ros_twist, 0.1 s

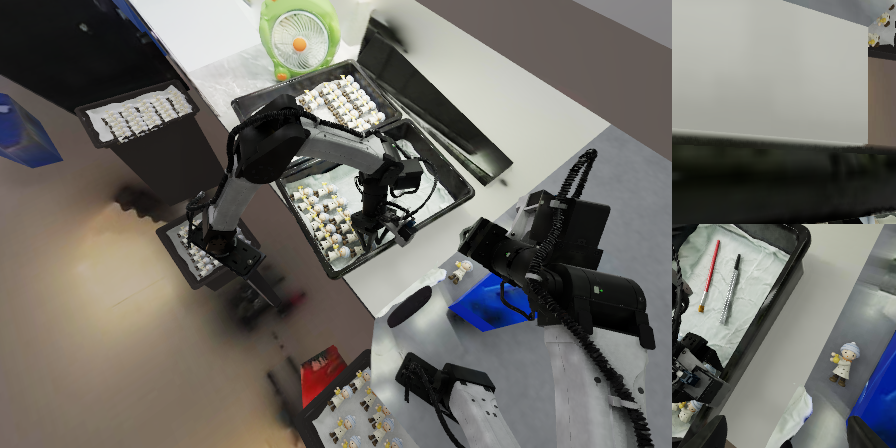R 237 -207 226, 51 30 -81, 10 -95 -29, 70. L 204 -17 43, -48 -33 -81, -87 29 40, 44. Camera -84 -90 721, 38 24 -90, 54 -84 0

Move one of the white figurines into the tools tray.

right_twist: {linear: {x: 0.000, y: 0.000, z: 0.000}, angular: {x: 0.00, y: 0.00, z: 0.00}}
right_gripper: {position: 0.070}
left_twist: {linear: {x: -0.003, y: 0.000, z: -0.005}, angular: {x: 0.00, y: 0.00, z: 0.00}}
left_gripper: {position: 0.045}
